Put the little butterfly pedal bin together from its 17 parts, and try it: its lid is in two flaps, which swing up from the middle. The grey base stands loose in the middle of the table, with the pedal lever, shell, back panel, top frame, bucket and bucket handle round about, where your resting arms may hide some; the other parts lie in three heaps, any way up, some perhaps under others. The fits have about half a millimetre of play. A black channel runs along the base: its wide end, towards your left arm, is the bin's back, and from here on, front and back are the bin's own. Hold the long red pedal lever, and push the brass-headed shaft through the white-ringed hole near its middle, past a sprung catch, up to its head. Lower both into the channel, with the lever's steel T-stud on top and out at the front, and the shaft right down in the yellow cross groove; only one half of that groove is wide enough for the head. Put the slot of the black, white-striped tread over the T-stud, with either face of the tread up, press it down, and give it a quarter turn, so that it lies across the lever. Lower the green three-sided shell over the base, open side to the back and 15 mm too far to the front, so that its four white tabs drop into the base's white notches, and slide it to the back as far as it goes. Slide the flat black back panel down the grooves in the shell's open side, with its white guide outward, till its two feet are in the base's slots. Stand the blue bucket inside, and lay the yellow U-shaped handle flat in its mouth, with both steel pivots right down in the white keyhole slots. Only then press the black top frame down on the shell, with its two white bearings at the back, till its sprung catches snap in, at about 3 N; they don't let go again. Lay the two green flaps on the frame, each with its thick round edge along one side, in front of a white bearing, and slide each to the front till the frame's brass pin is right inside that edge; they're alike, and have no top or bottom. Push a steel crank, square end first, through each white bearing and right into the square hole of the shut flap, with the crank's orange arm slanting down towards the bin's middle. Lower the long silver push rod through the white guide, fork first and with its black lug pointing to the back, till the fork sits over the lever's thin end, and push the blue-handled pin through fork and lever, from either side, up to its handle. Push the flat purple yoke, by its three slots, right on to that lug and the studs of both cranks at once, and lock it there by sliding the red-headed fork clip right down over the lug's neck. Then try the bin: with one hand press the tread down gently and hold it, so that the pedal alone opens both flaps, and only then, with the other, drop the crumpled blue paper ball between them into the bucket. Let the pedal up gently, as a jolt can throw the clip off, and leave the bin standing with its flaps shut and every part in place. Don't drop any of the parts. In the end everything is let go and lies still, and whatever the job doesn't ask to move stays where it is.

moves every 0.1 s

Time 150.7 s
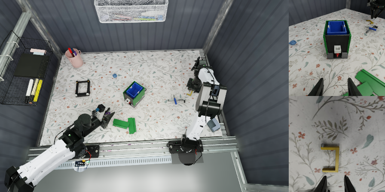C562 R583732383504600506590499457027 L456708337560535572577500436037

R506501507504505499500
R506500506504504498500
R506500505503503498500
R505500504503503498500
R506499505503503498500
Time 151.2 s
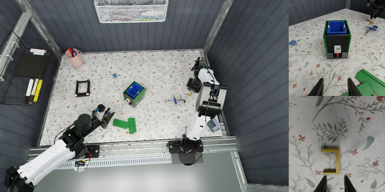C562 R583733384504600508589499455027 L456708337560535572577500436037

R505499504502502498500
R504498503
R503499502
R502499501
R502499501
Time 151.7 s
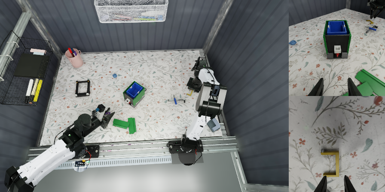C562 R584733385505599509589500454027 L456708337560535572577500436037

hold
hold
hold
hold
hold
R499501501505499498500
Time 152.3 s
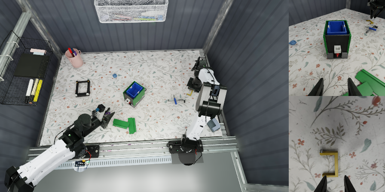C562 R584733385506599509589499454027 L456708337560535572577500436037

R499502502510499495500
R499504502514499493500
R501503505517499491500
R501502511519499490500
R501502514520499490500
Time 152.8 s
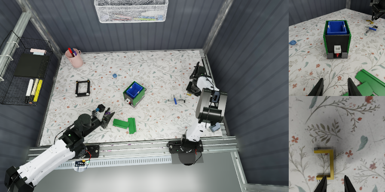C562 R584735382514596523589499454027 L456708337560535572577500436037

R501501516520499490500
R502500516521499489500
R502501516516499492500
R502501516512499495500
R503501517508500497500
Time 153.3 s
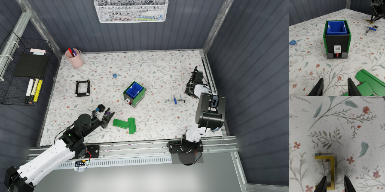C562 R585737385521590539589499454027 L456708337560535572577500436037

R501504512505499498500
R500509507
R499513504
R498514502
R498513500
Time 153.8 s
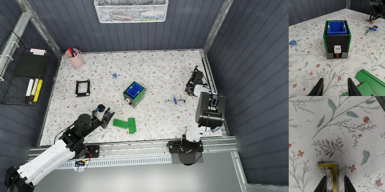C562 R586737387522588543589500454027 L456708337560535572577500436037

R498511500
R498510500
R498510500
R498510499
R498509499
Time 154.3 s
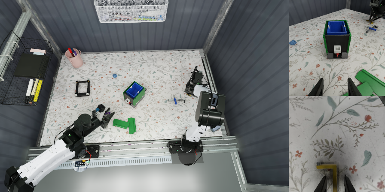C562 R586739387522588542589500454027 L456708337560535572577500436037

R498505500
R498501501
R499499501
hold
hold
hold
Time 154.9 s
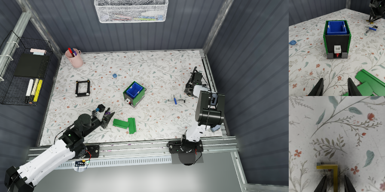C562 R585739387522588542589500454027 L456708337560535572577500436037

R500500500500500500473
R500500500500500500473
R500500500500500500490
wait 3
R500492500
R500483500
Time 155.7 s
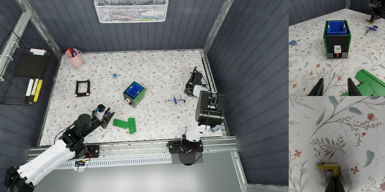C562 R585739387522588542589499454005 L456708337560535572577500436037

R490473501500496500496
R480463504500492500496
R469459507501486500496
R462461506501483500496
R465470502500484501496
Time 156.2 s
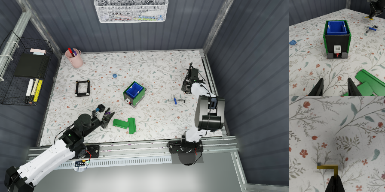C562 R576730388518588544594498467005 L456708337560535572577500436037

R463474498499483502496
R462473497499483502496
R464473498500484502496
R462470497501483502496
R461470495501482502496
